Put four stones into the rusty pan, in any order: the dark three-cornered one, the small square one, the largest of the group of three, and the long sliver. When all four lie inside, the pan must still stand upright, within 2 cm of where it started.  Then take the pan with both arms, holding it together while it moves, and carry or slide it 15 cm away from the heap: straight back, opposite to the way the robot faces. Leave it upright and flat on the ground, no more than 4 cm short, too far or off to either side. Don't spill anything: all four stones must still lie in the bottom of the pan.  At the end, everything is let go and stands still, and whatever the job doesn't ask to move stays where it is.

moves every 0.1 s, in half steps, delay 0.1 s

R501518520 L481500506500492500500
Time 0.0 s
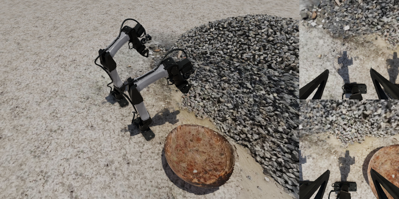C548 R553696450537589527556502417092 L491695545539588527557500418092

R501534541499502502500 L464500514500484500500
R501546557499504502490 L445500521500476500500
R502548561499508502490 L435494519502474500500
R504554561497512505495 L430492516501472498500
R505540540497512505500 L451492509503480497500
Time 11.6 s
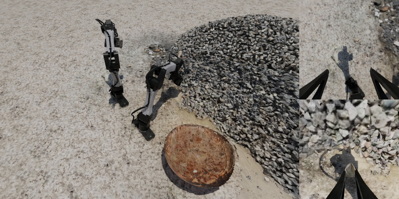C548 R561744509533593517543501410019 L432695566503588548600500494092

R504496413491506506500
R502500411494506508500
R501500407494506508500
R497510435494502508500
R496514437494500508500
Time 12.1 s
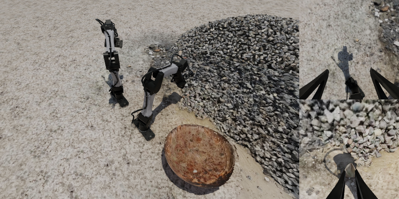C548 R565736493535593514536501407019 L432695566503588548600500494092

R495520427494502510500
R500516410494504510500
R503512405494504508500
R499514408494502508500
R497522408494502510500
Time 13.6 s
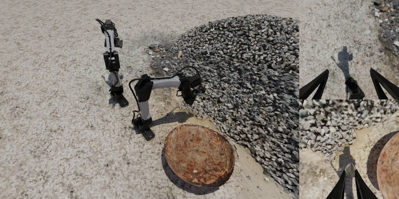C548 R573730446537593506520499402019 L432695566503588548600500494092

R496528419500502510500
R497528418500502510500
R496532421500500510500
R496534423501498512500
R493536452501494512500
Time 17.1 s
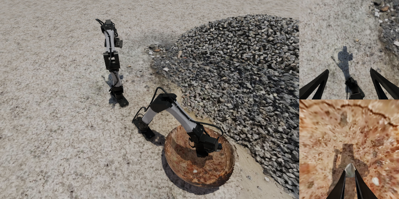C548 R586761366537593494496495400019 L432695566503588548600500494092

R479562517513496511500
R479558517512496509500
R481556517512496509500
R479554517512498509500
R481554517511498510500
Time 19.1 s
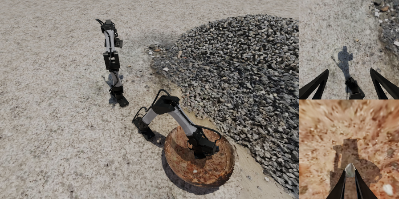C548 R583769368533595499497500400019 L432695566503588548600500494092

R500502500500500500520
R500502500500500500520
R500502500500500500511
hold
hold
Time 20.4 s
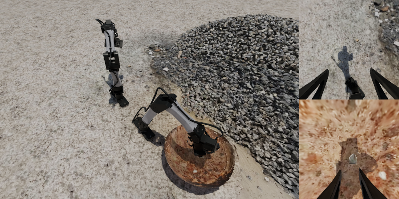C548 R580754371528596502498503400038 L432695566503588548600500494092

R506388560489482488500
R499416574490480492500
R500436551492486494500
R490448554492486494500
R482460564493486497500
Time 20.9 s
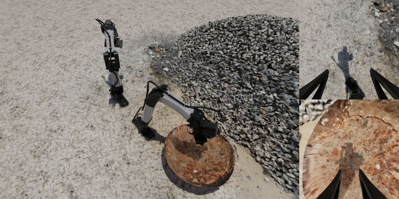C548 R580741382532595503508500400038 L432695566503588548600500494092

R476464584492480500500
R482466562492486500500
R479468558494488499500
R474472566494488501500
R470470583494484501500
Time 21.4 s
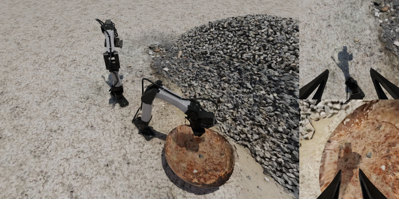C548 R577738396530595506521499402038 L432695566503588548600500494092

R479470558494490499500
R478474554494492499500
R474480564494490501500
R468480581495486503500
R476478557494492499500
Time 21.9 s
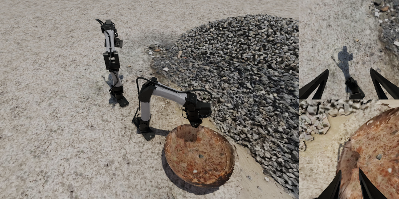C548 R574737410528596508532498405038 L432695566503588548600500494092

R475480553494494499500
R471484560494492499500
R467486578494488501500
R475484553496494499500
R475488551496494499500
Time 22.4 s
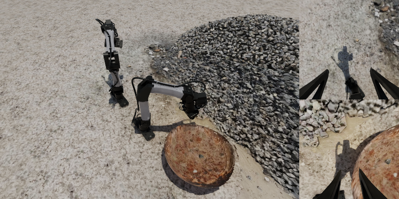C548 R570736426525596510544498410038 L432695566503588548600500494092

R473492560494492501500
R469492577494488501500
R475490551496494499500
R474494547496496499500
R472496556496494499500
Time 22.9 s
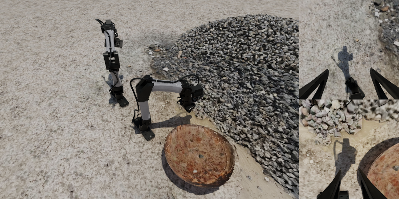C548 R566737438522597510553497415038 L432695566503588548600500494092

R470498575496488499500
R479494550495494497500
R481496550495494497500
R480502556496494499500
R478506573496488499500
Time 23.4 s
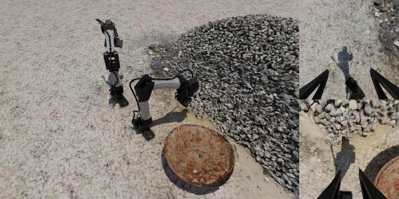C548 R561738452520597512562497422038 L432695566503588548600500494092

R487506550496494499500
R487504552496494499500
R488502562495492497500
R486502579497488497500
R497492558499494494500
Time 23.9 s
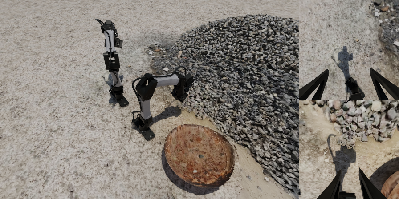C548 R556743464514598511570498429038 L432695566503588548600500494092

R502484561501494494500
R502484571502492491500
R494490588501488494500
R498488564501492494500
R501486566501492494500
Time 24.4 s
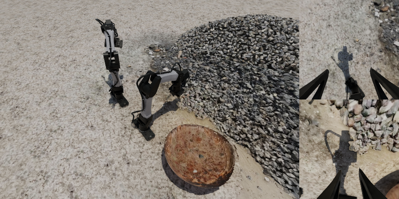C548 R552746477510599511577499436038 L432695566503588548600500494092

R499486574503490493500
R490490591501486494500
R495488565501492494500
R495488565501492494500
R494486573501490494500
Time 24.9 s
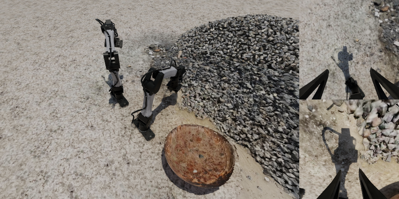C548 R549748491508599512583500445038 L432695566503588548600500494092

R488492589501486496500
R490490562499492496500
R490490562500492498500
R488488571501490498500
R482494590501486498500
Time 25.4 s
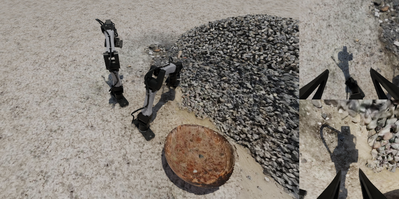C548 R546750505506599512588500453038 L432695566503588548600500494092

R484492565501490498500
R486502563501490498505
R489508568501490498505
R488512571501488498500
R487530558500490498500
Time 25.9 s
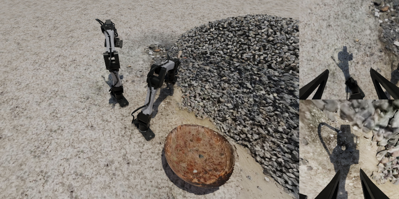C548 R543755518505599511592500461042 L432695566503588548600500494092

R494538546501492498500
R500526535503496497500
R502522528503496497500
R502518524505496497500
R501522522503496497500
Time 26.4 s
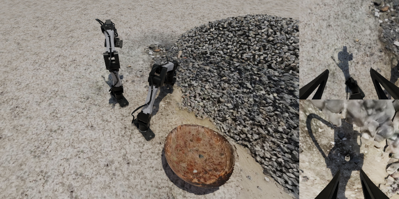C548 R543763523504599511593500463042 L432695566503588548600500494092

R497520513
R494522508
R496520509
R496520507
R493522504
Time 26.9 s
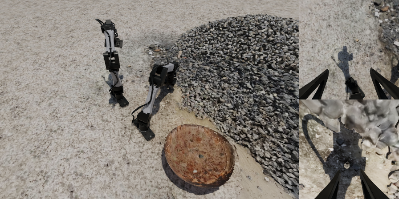C548 R544766525505599512593500464042 L432695566503588548600500494092

R492522502
R493522504
R495518503
R494514501
R492508502
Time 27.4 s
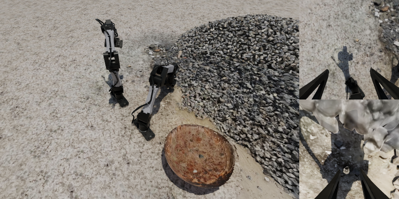C548 R544770525505599512593500464042 L432695566503588548600500494092

R492504502
R492504502
R492504502
R494504501
R493504504
R493504504
R493504504
R493504504
R493504504
R495504503
R495502503
R495500503
R497500503
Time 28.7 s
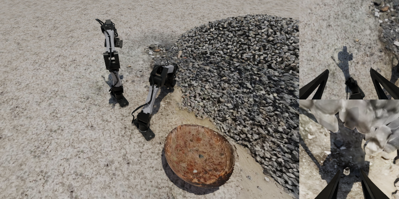C548 R544771525504599511593500464042 L432695566503588548600500494092

R497500503
R495500503
R497500503
R497500503
R497500503
R497500503
R495500503
R497500503
R497500503
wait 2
R497500505
R496500507
R494500510
R494500510
R496498509502502500495
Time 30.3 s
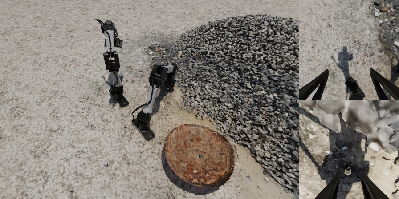C548 R543771525505599511594499465042 L432695566503588548600500494092

R498498509502502501495
R499500506502502501493
R499500506502502501493
R499498506502502501493
R497500507502502501493
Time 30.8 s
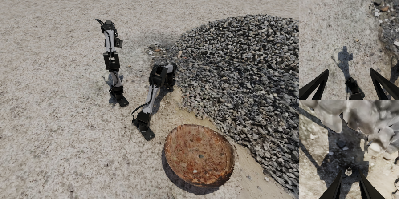C548 R543771525506599510594498465031 L432695566503588548600500494092

R497500507502502501493
R497500507502502501493
R497500505501502504493
R495498505501502504493
R495498505503502503493
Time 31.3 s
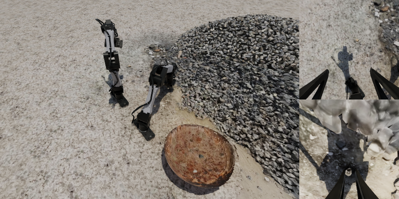C548 R544771526506599511594498465020 L432695566503588548600500494092

R497498505503502503493
R497500505501502504494
R497500505500502502495
R497498505500502502495
R497500505500502502495
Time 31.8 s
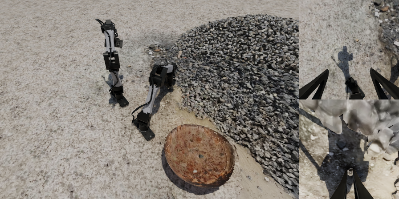C548 R543771526506599511594498465011 L432695566503588548600500494092

R497500505500502502495
R500478510504502501506
R504458518506502501500
R500428508508502498500
R499400502508502498500
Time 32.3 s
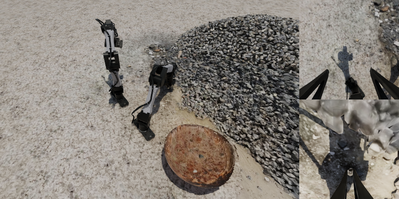C548 R543769526505599511594499466011 L432695566503588548600500494092

R497394495508502498500
R503380505517504494500
R509394514521504491500
R509416514517504492500
R509438512513504495500
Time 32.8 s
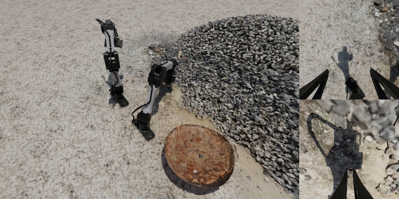C548 R542760524504599510594499466011 L432695566503588548600500494092

R506448509511504495500
R507448511511502495500
R506448509511504495500
R506448509511504495500
R506448509511504495500
R506448509511504495500
R506448509511504495500
R506448509511504495500
R507452511511502495500
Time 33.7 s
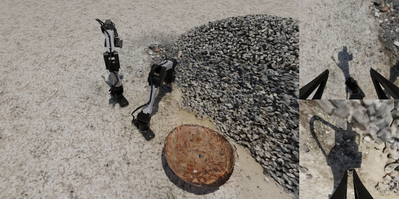C548 R542758524505599511594499466011 L432695566503588548600500494092

R506464509507502496500
R503482503
hold
hold
hold
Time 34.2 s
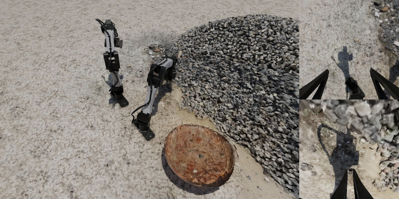C548 R542753525506599514594499465011 L432695566503588548600500494092

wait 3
R502504500
R501504498
R506492480500502500500
R509480461500506500500
R514468437498508500500
R518464418499510502500
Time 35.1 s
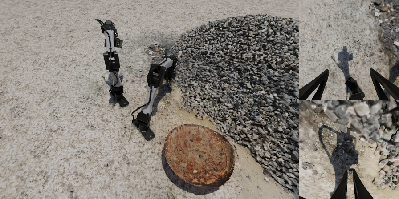C548 R542749522507599515593499464011 L432695566503588548600500494092

R522468411497510503500
R520478407497508503500
R515484406495506503500
R515486404495506503500
R508496430495502503500
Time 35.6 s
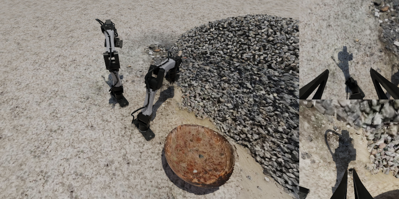C548 R547740506509599515589499455011 L432695566503588548600500494092

R508500430495502503500
R509504422495502505500
R513502405495504505500
R510502428495502503500
R506504429495500503500
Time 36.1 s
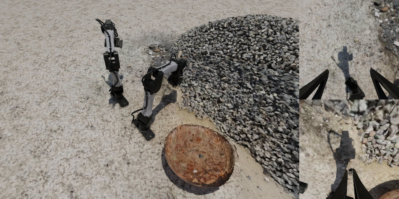C548 R551736492510598515587499450011 L432695566503588548600500494092

R506510421495500505500
R510510403493502506500
R508508428495500505500
R505510431497500505500
R505516423495500505500
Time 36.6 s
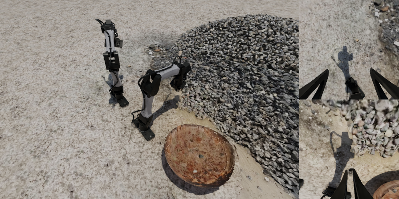C548 R554734480511598514585498447011 L432695566503588548600500494092

R509516406496502507500
R503514432495500505500
R501514432497498505500
R501516424496500507500
R505514408496502507500
